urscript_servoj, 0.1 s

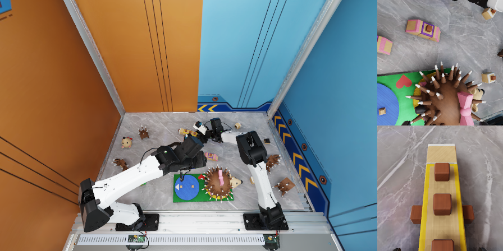R joints 21 142 96 4 -39 -29, 515 12 19, 31 80 -52, 93 -37 0, 60. L joints -56 78 73 -47 -3 -58, 211 8 236, 40 -48 -78, -7 -87 50, 56. Camera -124 56 884, 65 0 -76, 0 -100 -1
servoj([0.3667, 2.4785, 1.6828, 0.0742, -0.6858, -0.5066]) # right
rq_move(95) # right
servoj([-0.9777, 1.3609, 1.2789, -0.8210, -0.0595, -1.0047]) # left
rq_move(106) # left

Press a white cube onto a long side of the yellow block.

servoj([0.3645, 2.4799, 1.6862, 0.0973, -0.6966, -0.4973]) # right
rq_move(107) # left
